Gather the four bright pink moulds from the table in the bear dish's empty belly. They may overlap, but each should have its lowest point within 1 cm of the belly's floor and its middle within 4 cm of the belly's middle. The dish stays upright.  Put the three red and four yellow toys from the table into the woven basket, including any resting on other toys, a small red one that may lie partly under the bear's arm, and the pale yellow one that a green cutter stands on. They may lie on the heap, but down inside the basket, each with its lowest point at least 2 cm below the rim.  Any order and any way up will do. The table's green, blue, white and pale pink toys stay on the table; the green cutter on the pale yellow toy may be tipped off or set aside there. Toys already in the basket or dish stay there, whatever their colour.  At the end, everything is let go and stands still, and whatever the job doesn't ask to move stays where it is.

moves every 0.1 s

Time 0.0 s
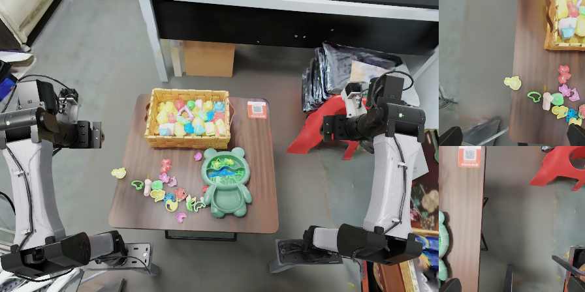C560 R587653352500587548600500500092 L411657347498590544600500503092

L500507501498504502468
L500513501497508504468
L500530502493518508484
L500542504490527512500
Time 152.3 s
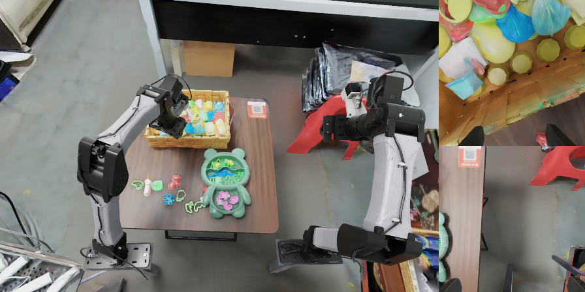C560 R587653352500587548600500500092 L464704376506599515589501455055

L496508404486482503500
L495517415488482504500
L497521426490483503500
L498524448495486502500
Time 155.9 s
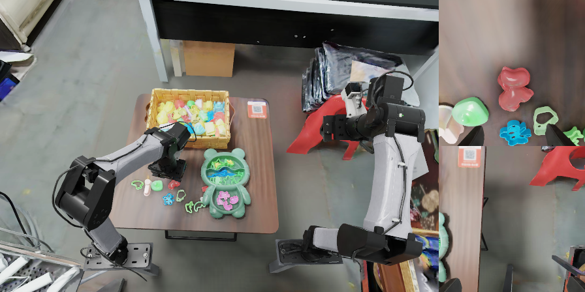C560 R587653352500587548600500500092 L462720342499600498597501475055

L500522499500497500500
L503528502502497499500
L506530506503497498500
L507530508503498498500
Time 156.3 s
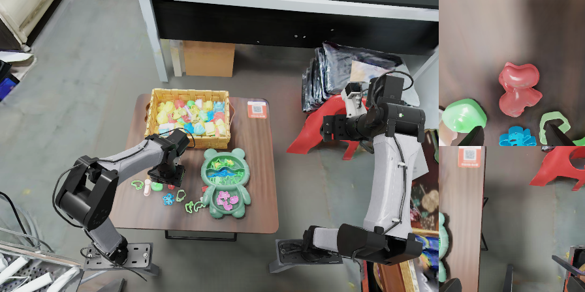C560 R587653352500587548600500500092 L461726339498600497598501478055

L507526509502499498500
L506523508
L505518507
L505514507
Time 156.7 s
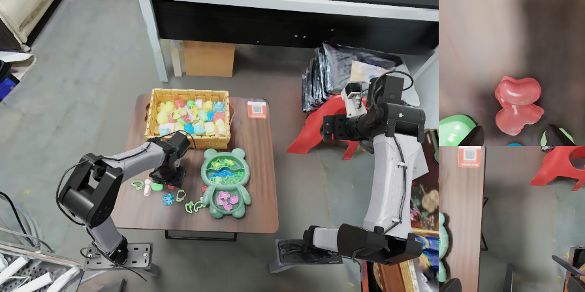C560 R587653352500587548600500500092 L462729340499600499598501478055

L504512506
L503512505
L503511504
L503511504
L503511504
L503511504
L503511504
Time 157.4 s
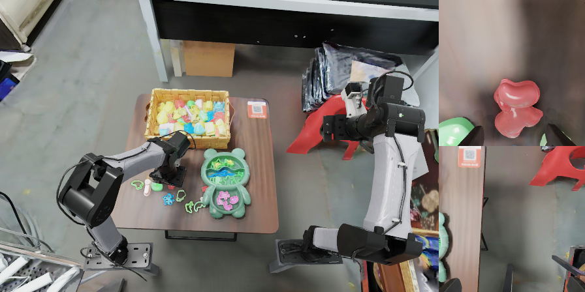C560 R587653352500587548600500500092 L462730341499600499598500478055

L503511504
L503509503
L502505503
L502502502
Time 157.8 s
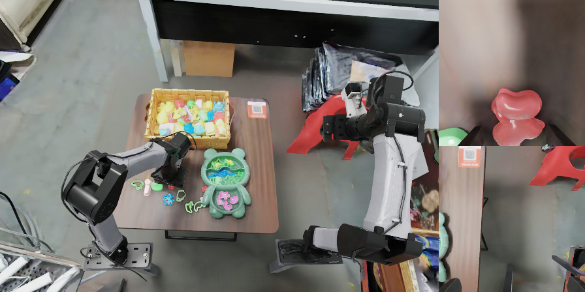C560 R587653352500587548600500500092 L462732341499600498598501478055

L501502501
L501502501
L501502501
L501502501
L501502501
L501502501
L501502501
L501502501
hold
hold
L501501501500500498500
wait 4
L500501500500500499495
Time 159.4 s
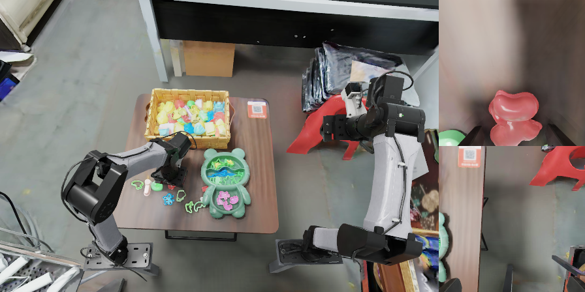C560 R587653352500587548600500500092 L463732341500600498598500478054

L500500499500500499495
L500500499500500499495
L500500499499500500495
L500500499499500500495
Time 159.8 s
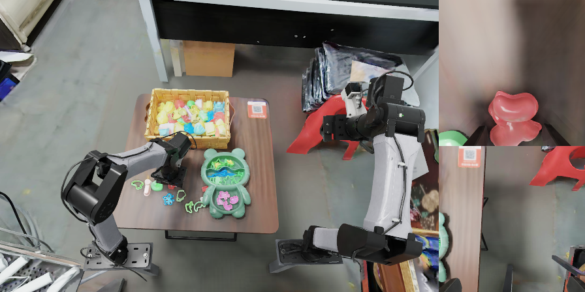C560 R587653352500587548600500500092 L463732341500600499598500478047

L500500499499500500495
L500500498499500500495
L500500498499500500495
L499500498499500500495
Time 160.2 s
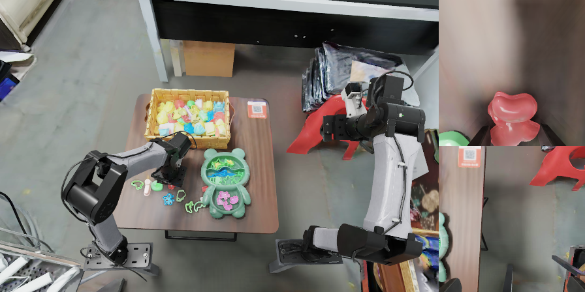C560 R587653352500587548600500500092 L463732342500600499598499478042

L499500498499500500495
L499500498499500500495
L499496498499500500508
L500492498
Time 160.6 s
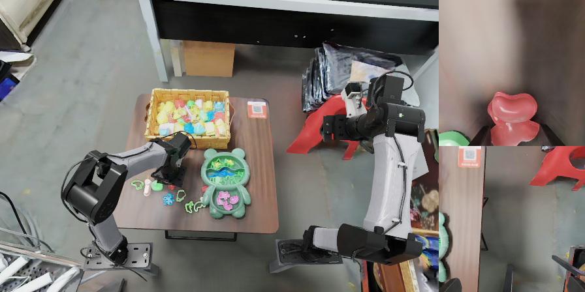C560 R587653352500587548600500500092 L463732342500600499598499478042

L500483498
L500473499
L500463499
L499455500
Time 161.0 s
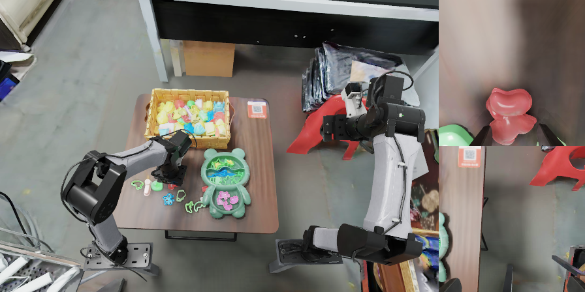C560 R587653352500587548600500500092 L464729342501600498598499478040

L499456499
L497462497
L495472495
L495478495
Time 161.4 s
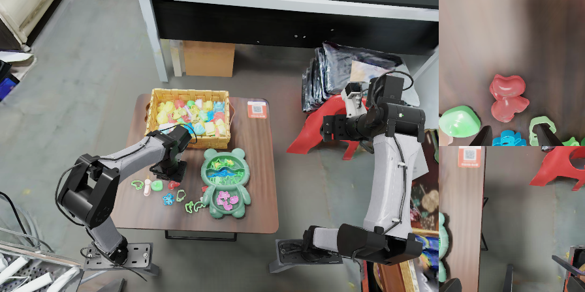C560 R587653352500587548600500500092 L464723342501600498598499478040

L497480497
L498480499
L498480500
L499480501
L499480501
L499480501
L499481500
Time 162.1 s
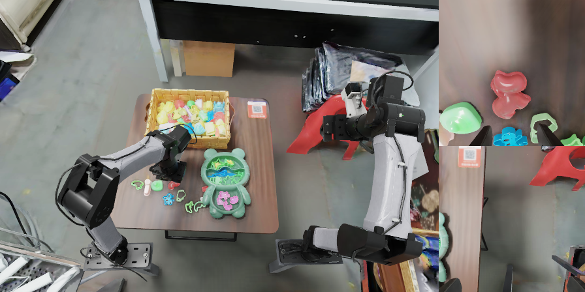C560 R587653352500587548600500500092 L464723341500600497598499478040

L499481500
L498483500
L498487499
L498488499
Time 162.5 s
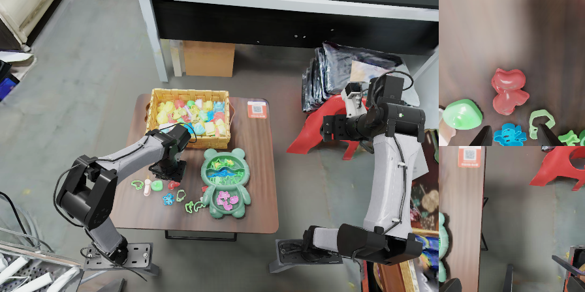C560 R587653352500587548600500500092 L464721342501600498598499478040

L498488500
L498488500
L498488500
L498488500501500500508
L498488500
L498489500
L498493500501500500508
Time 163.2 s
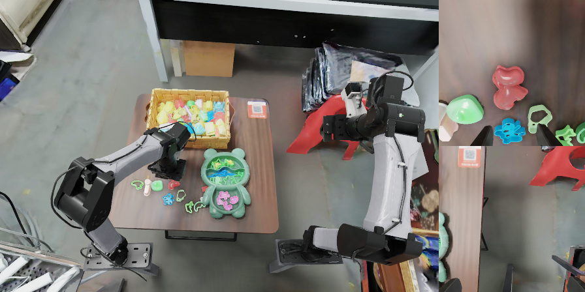C560 R587653352500587548600500500092 L464718342501600499598498478039

L498497499
hold
hold
hold
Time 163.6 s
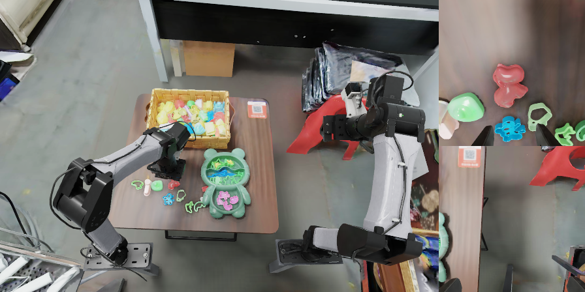C560 R587653352500587548600500500092 L464718341501600498598498479038

L498507500500496501517
L498514500500493501517
L498524499500487501509
L498535498500482501500
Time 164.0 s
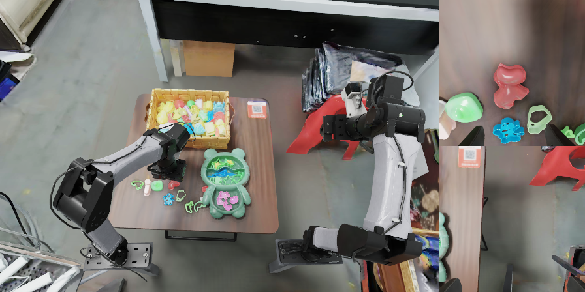C560 R587653352500587548600500500092 L463720341501600498599498485054

L498538499500484501500
L500538501500488501500
L502534503500493500500
L501530502500495501500
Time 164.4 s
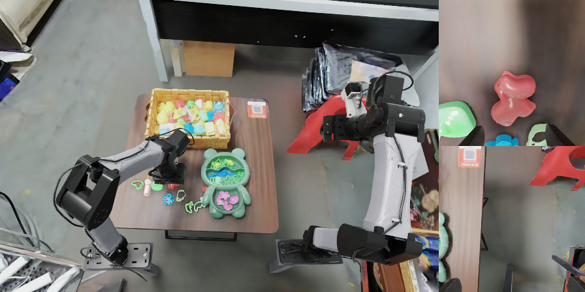C560 R587653352500587548600500500092 L463727341502600499600498495054

L501523502500497501500
L500519501
L499517499
L498517498
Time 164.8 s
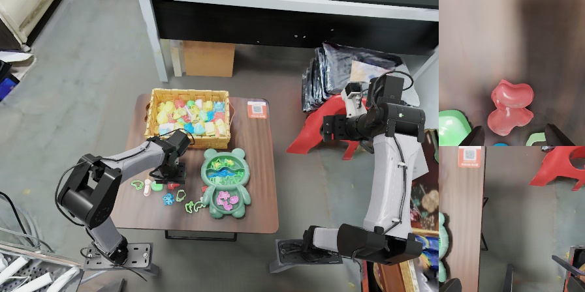C560 R587653352500587548600500500092 L464728342503600500600497496054

L498517497
L497517496498499502500
L497517496498499502500
L497517496498499502500
L497516497498499502500
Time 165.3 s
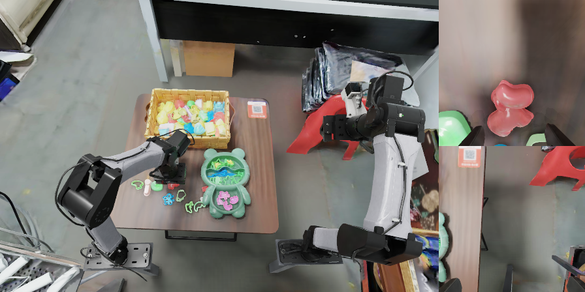C560 R587653352500587548600500500092 L464728342503600500600497496054

L497516497498499502500
L498514497498499502500
L498511498
L498510498
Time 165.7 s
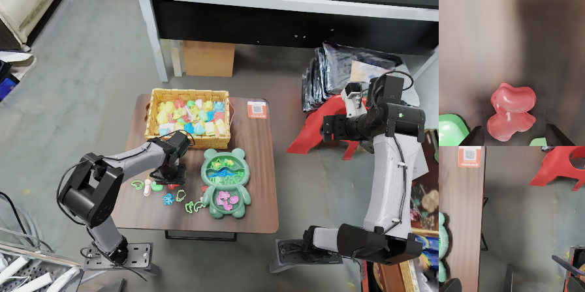C560 R587653352500587548600500500092 L463729341502600500600498496054

L498510498
L498510497
L498510498
L498511497
L498511497
L498510497
L498510497
L498510497
L498510498
L498510497
L498509498
L499507498
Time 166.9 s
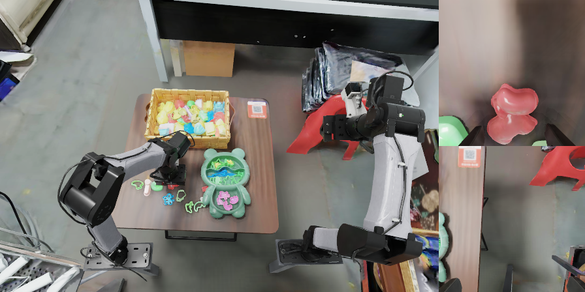C560 R587653352500587548600500500092 L463730341502600499600498497054

L499507499
L498507499
L498507499
L497507499
L498507499
L498507499
L498507499
L498507498
L498506499
L498505499
L498504499
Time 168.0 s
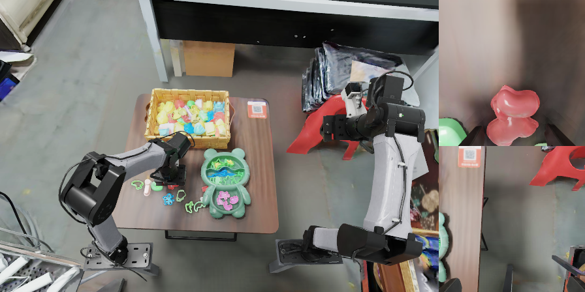C560 R587653352500587548600500500092 L463731341502600499600498497054

L498504499
L498504499
L498504499
L498504500
L499503500
L499502500
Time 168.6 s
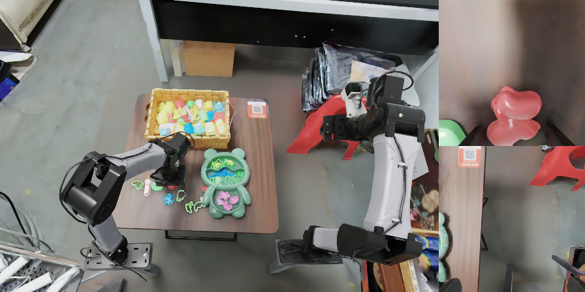C560 R587653352500587548600500500092 L463732341501600498600498497054

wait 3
L499501500500499502500
hold
hold
L498501501
L498501501
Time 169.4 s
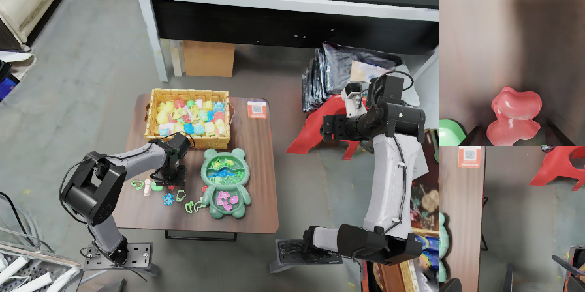C560 R587653352500587548600500500092 L463732341501600499600499498054

L498501501
L498501500
hold
L498501501
L498501501
L498501500
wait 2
L498501501
L498501501
L498501500500501501495
L498501500500501501495
L499500500500501501495
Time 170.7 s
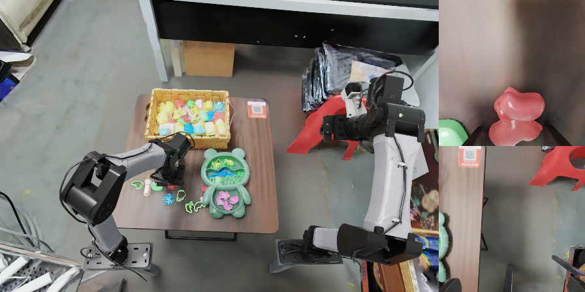C560 R587653352500587548600500500092 L463732341500600499600500498049

L500500500500501501495
L500500500500501500495
L500500500500501500495
L499500500500501501495
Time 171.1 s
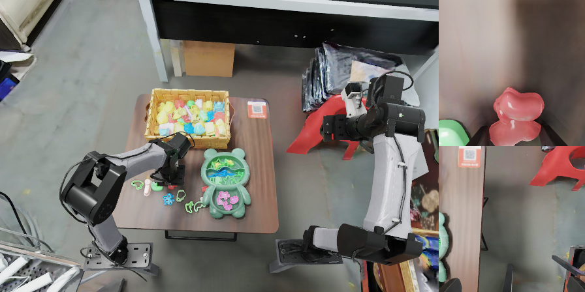C560 R587653352500587548600500500092 L463732341500600499600500498044

hold
hold
L499500500500500501509
hold
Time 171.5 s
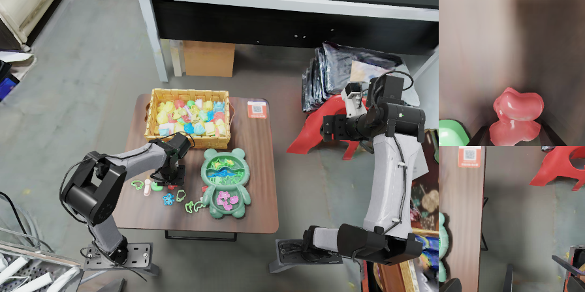C560 R587653352500587548600500500092 L463732341500600499600500498044

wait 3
L499498500
L499496500
L499491500
L499486500
L500478500
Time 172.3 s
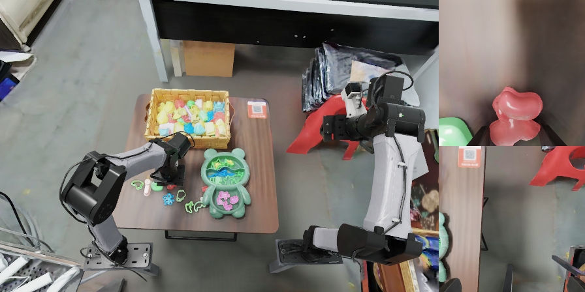C560 R587653352500587548600500500092 L462731341499600498600501498043

L501470500
L502465501
L502462500
L501464499501501497500
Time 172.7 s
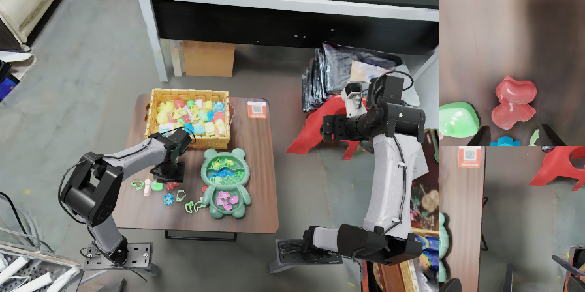C560 R587653352500587548600500500092 L462726342498600497600502498043

L501467498501501497500
L501475497
L502480497501501497500
L502483498502501497500
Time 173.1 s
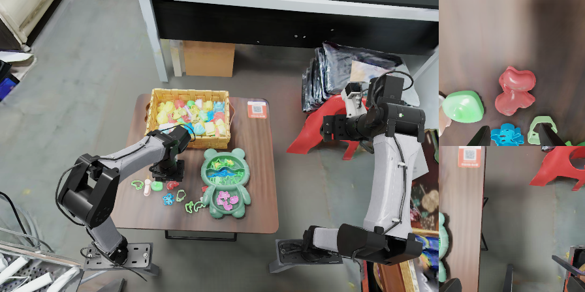C560 R587653352500587548600500500092 L462723341497600496600503498043

L503483500503501496500
L504483501503501496500
L503483501503501496500
L503483501503501496500
L503483501503501496500
L504483501503501496500
L504483500503501496500
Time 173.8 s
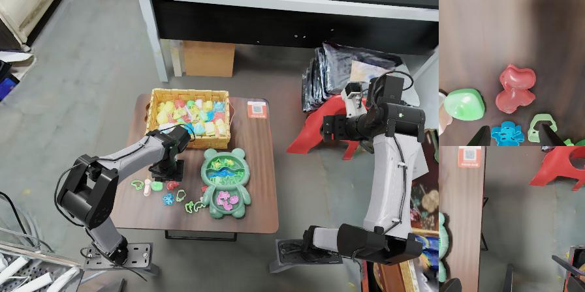C560 R587653352500587548600500500092 L462722341497600497600503498043

L504485501502501497500
L503489501501501497500
L503490501501501497500
L503491500501501497500
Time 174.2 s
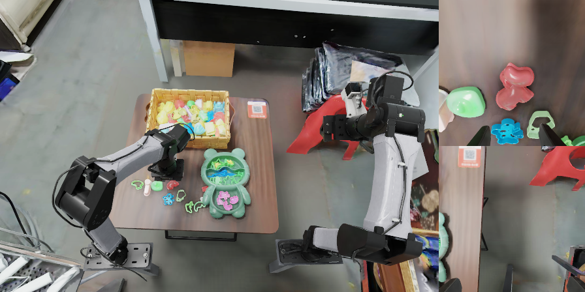C560 R587653352500587548600500500092 L462721341498600497600502498043

L504491500501501497500
L504491500501501497500
L504491500501501497500
L504491500501501497500
L504491500501501497500
L504492500501501497500
L503493501
L502497500
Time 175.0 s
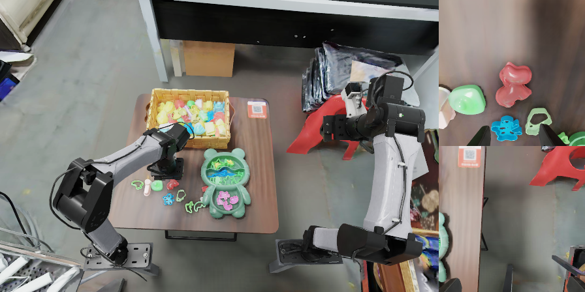C560 R587653352500587548600500500092 L462719341499600499600501498043

L502499499
L502499499
L502499499
L502506502500502499500
L502512504500504499500
L501522508500506499500
L501532512500507498500
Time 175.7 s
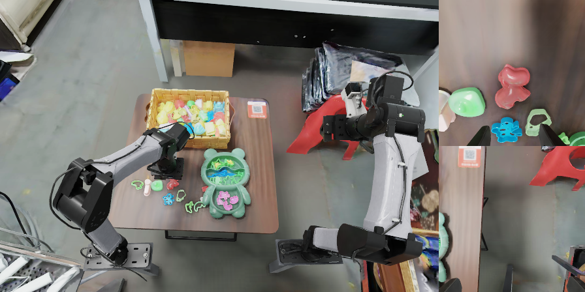C560 R587653352500587548600500500092 L462719342499600500600501495043

L500539510499506499500
L499541505498505500500
L501534502499504499500
L501528502
